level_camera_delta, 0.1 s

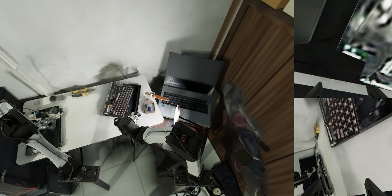R -157 870 416, -60 56 57, 46 83 -32, 69. L -744 925 417, -14 99 2, 49 9 -87, 68. Camera 948, 1 82 57, 100 -1 0

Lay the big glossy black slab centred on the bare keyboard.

R503479464513498514505 L527503504499504489501
